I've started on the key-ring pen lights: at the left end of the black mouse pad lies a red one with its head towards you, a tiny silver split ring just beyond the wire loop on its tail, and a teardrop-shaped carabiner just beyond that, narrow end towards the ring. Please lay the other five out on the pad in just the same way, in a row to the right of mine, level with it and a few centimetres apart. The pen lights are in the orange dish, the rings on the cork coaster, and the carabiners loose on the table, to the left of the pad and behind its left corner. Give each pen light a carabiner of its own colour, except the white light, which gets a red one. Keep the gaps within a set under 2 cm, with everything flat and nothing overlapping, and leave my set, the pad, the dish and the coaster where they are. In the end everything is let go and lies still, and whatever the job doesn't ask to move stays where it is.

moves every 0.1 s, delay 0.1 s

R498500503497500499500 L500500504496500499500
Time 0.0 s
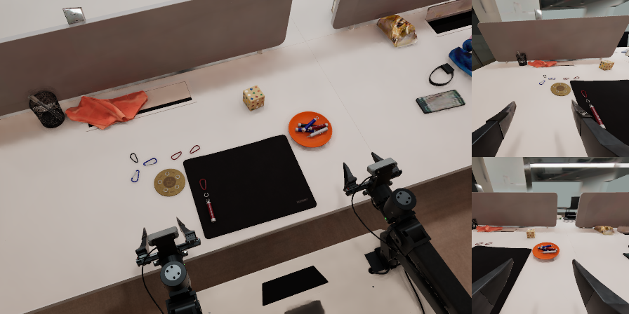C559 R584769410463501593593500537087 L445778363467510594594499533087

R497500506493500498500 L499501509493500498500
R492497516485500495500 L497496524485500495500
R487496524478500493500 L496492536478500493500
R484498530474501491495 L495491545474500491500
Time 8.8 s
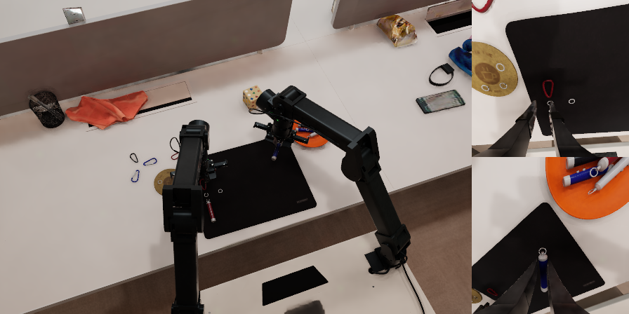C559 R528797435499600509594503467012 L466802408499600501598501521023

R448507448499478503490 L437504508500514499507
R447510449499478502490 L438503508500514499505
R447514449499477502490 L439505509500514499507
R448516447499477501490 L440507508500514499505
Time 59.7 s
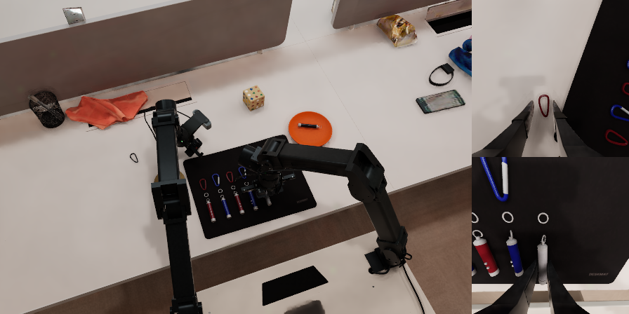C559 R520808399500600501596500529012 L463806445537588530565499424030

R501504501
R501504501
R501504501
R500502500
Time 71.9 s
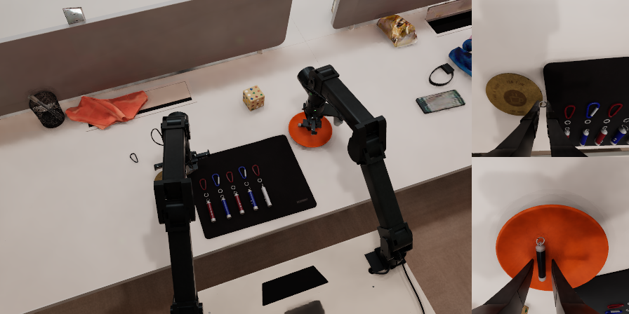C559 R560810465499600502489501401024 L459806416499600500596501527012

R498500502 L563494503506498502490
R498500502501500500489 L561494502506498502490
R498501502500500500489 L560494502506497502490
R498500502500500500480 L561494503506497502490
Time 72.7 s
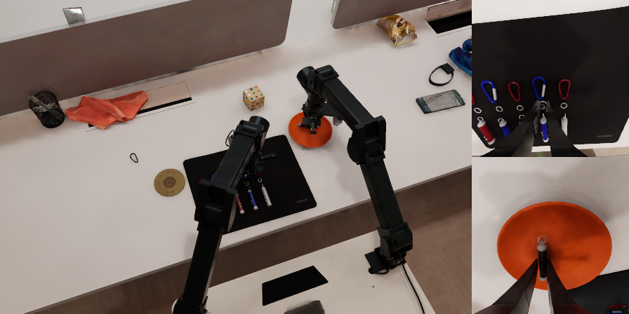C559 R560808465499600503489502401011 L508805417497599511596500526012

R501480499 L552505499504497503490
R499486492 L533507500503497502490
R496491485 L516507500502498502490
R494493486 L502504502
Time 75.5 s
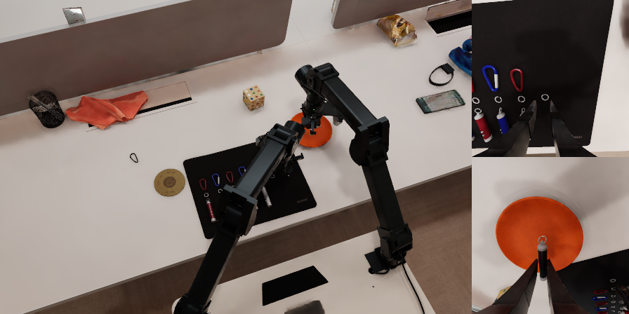C559 R558801459499600502492502400012 L524805417493598516596502529022

R479498456500454498490 L435495514503497501500
R472497446500445499490 L429498516503497501500
R471498444500442499490 L430500515504497501500
R472500444500442499490 L432500514504498501500
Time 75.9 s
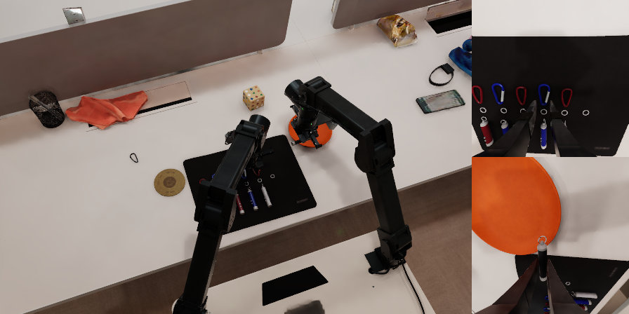C559 R550800442500600500546500411011 L499803421491598518594502535022

R473502443500442499490 L433500514503498501500
R473506443500442500490 L432500514503498501505
R473510443499442500490 L431501513503498501505
R474513447499443500490 L432501513503499500506
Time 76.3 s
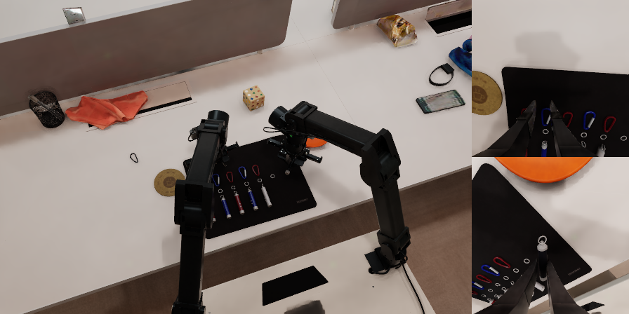C559 R540801420501600499593498464011 L473803426487597521591503541025

R475515449499445500490 L433501513503499500500
R483516466499461501490 L433501513503499500500
R490515482499476501490 L433505513502499500500
R495512495499489501490 L433507512502499500500
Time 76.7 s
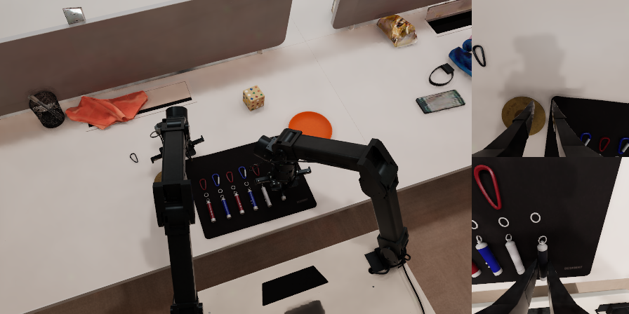C559 R532807403502600498597498522011 L446802431485596525589502545029

R497510499499495501490 L433509511502499500500
R498507498 L436511510502499500500
R499505498 L439512509501499500500
R499504498 L459512506500499499500
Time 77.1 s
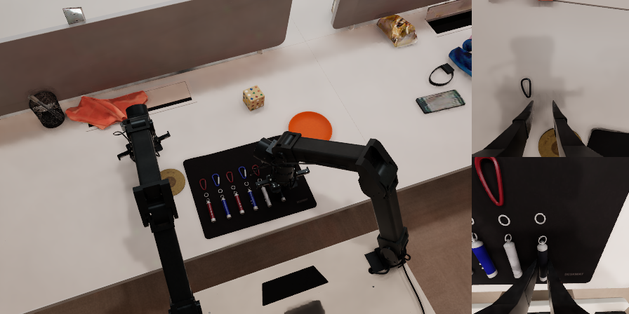C559 R531809403501600499596499528012 L419803436482594529587502549029

R499504498 L478511502
R499504498 L496508501
R499504498 L502506500
R499503498 L501505500
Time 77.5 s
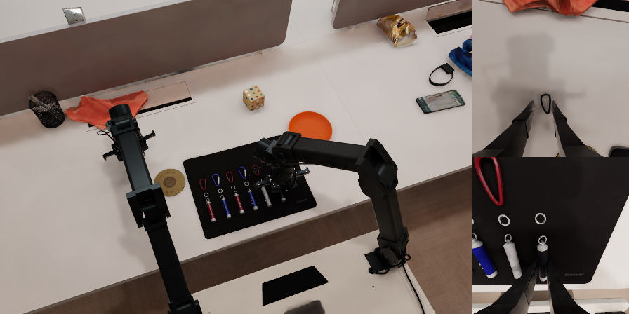C559 R531809403501600499596499529012 L410805437482594528586502550029

R499502499 L501504501
L501504501
L501505500
L501505500
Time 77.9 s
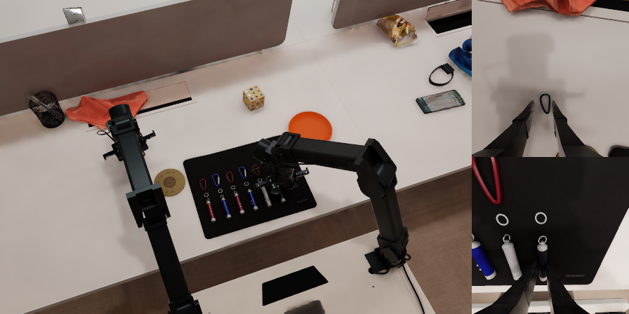C559 R531810402502600498596499529012 L411805437482594528587501550029

L500503500
hold
hold
hold
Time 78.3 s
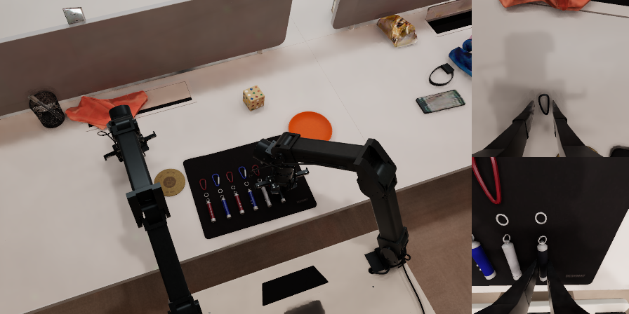C559 R531810402502600498596499529012 L411806437483595528587501549029

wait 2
L500504500
L500508500501499500500
L500506500
L498498503503499501500
L499499502
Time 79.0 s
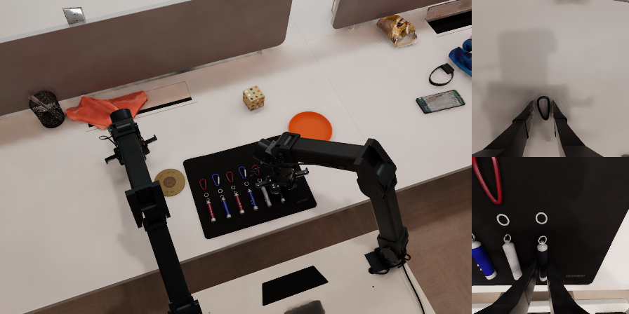C559 R531810402502600498596499529012 L411811437484595527587501549029

L499500502
L500502501
L500503500
L500504500500499500493
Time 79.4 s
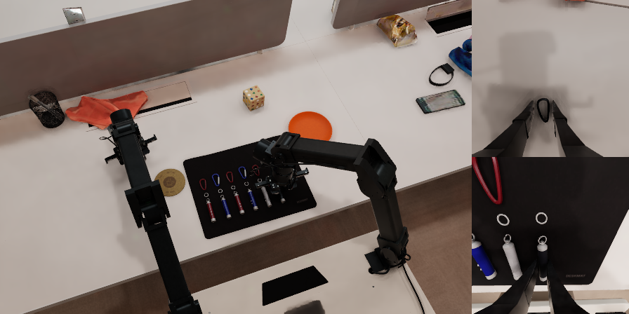C559 R531810402502600498596499529012 L411811437483594529587500549029

L500503499500499500493
L500504498499499500486
L501504498499500500489
L501504497498500499493
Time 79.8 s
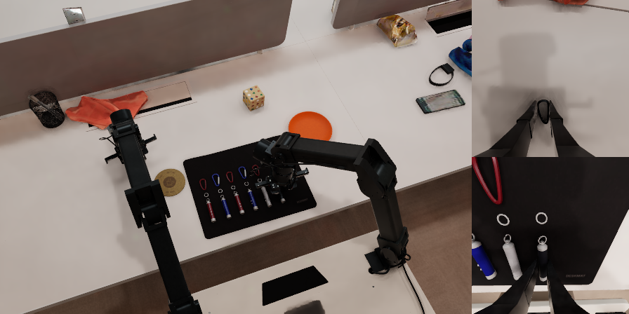C559 R531810402502600498596499529012 L411811438483594530587500549020

L501504497498499499494
L501504497499499499494
L501504498499500500504
L501504498
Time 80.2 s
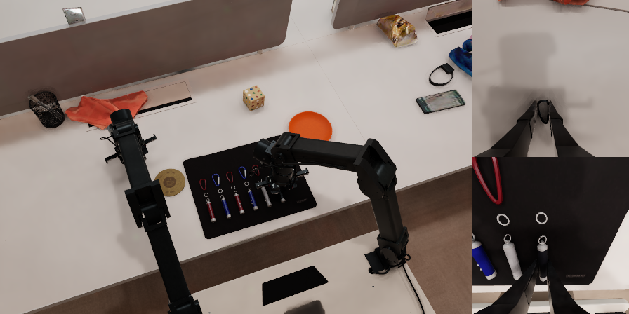C559 R531810402502600498596499529012 L411811438483594530587500549019

L501503498
L501504498
L501504498
R500500500500500500514 L500494498498500500490
R500501500500500500514 L501485497
R500492500500500500511 L511478497
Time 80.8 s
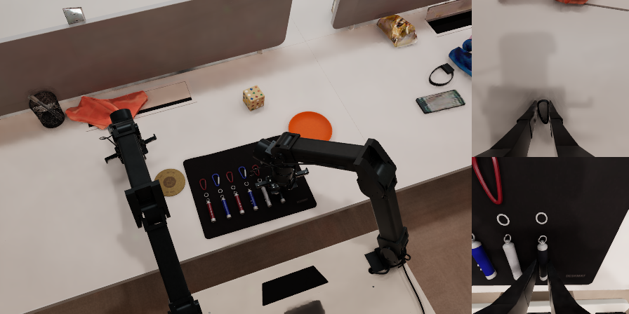C559 R531810402502600498596499529018 L411810437483594529587500549019

R501483500 L519474499501502500490
R511474502 L542478500501504501490
R521469504 L559482500502506501490
R541469511501500499512 L570487503503506501490
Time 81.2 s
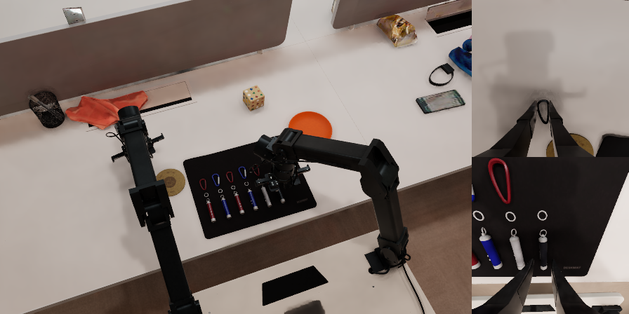C559 R532804403501600498596500529024 L421806435485596526589501546019

R557472516501500499512 L570489503504506501490
R568478519500500499526 L567489502504505502490
R569483520500499499521 L565489502504504502490
R568491518500497499532 L567490502504504501490
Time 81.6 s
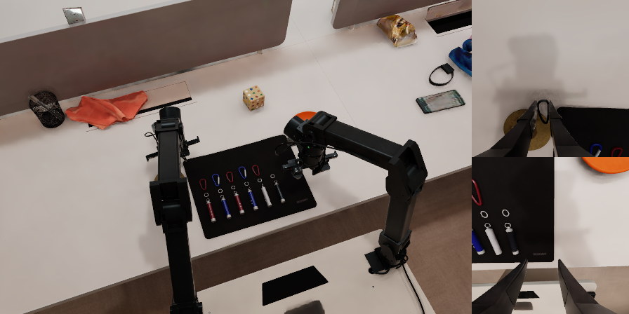C559 R553793409500600498596500526049 L449805433488595527593501538019

R567496518500497499521 L568491500504505501490
R565499517500497499523 L568491500503505501490
R561499517500497499513 L568490500503505501490
R542500511500497499508 L568491500503504500490
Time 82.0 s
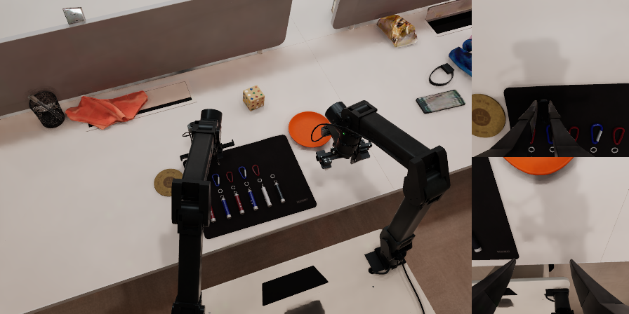C559 R578792417500600498596500526083 L476804432490595529596501530019

R526500505500497500500 L567496498502504500490
R510500500 L567499497501504501490
R504500500 L567499497501505501490
L564501497501505501490
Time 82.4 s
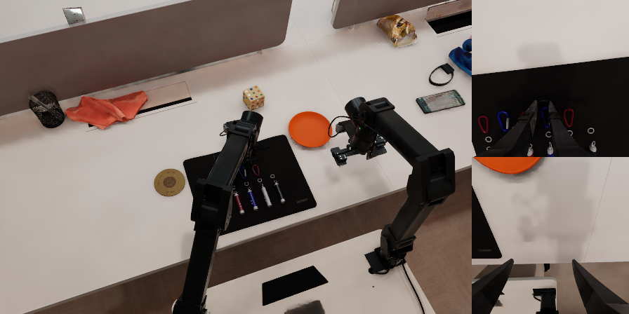C559 R588791419501600498596500529086 L503804430492595531598501522019

L559504497501504501490
L538506498
L520507498501501501490
L503503502
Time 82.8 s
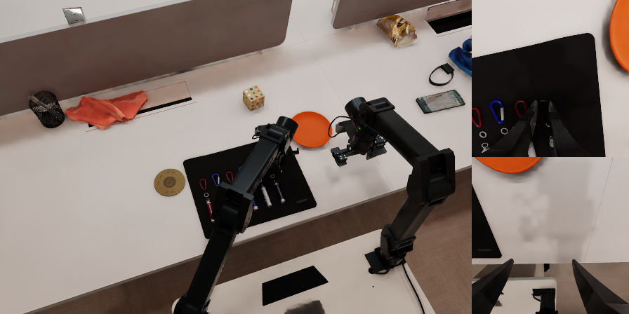C559 R588792419501600498596500529086 L523807428494595531599501515019

L499500505503499501490
L499498504
L500496504
L500495503
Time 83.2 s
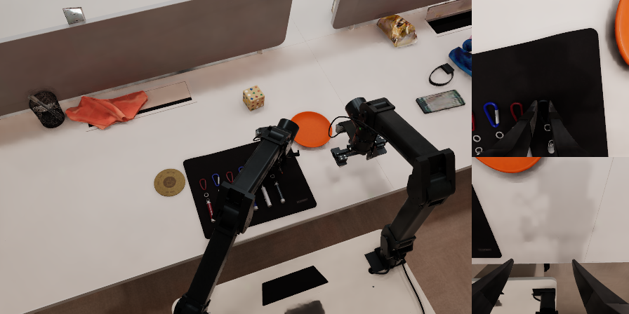C559 R588792419501600498596500529086 L523809428493595531599502516019

L500494504
L500494504
L500494503
L500496502
L501497502
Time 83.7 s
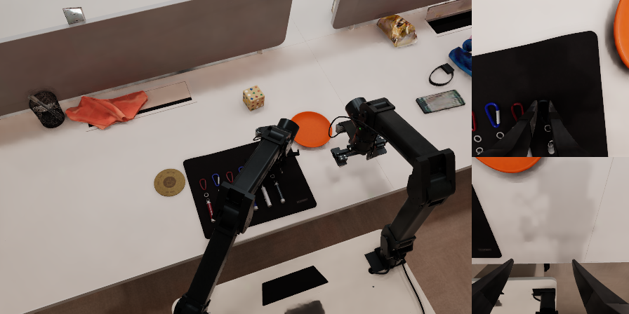C559 R588792419500600498596500529086 L523809429493594532599502516019

L501497501
L501498500
hold
hold
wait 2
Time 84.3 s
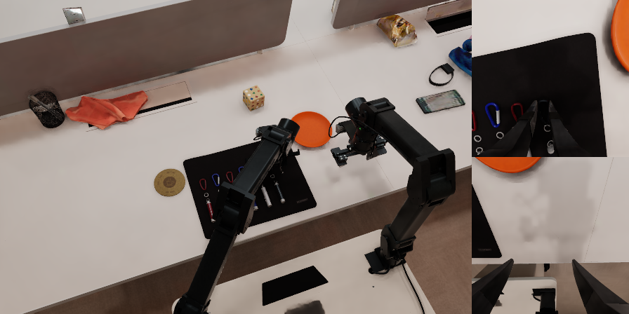C559 R588792419500600498596500529086 L523808429493594533599502516019

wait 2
L499502500
L500503500
L500503501500500500514
L500502501500500500510
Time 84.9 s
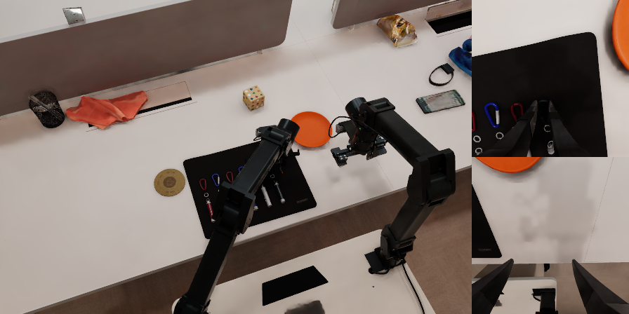C559 R588792419500600498596500529086 L523809429493594533599502516020

L499494500500500500507
L499485500
L491477495498499500500
L481474490497499500500
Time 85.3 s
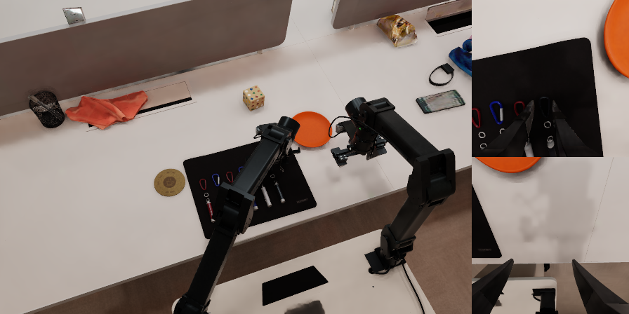C559 R588792419500600498596500529086 L523805429493594534599501516029

L461476479494498499500
L446476472493498498500
L439481470493498497506
L440485470493499497506
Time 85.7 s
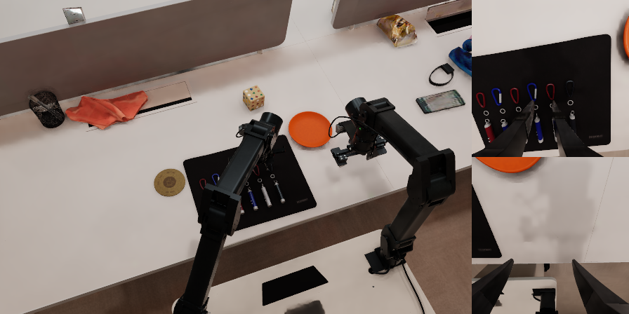C559 R588792419500600498596500529086 L507795421493596527598502520030

L441493468493499497517
L441498467493500497514
L441501468493500497521
L441502469493500497514
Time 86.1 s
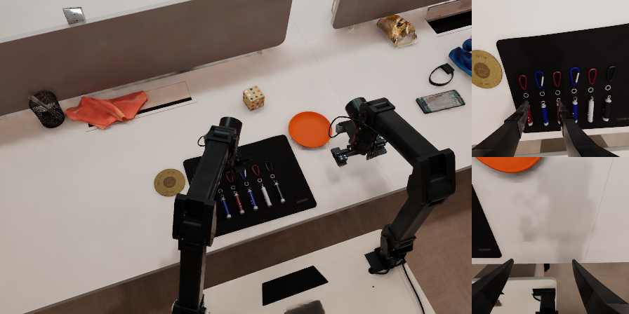C559 R588792419500600498596500529086 L483791408494598519597501524050

L442503468493500497521
L442502467492500496514
L441502466492500496521
L441503465492500497514
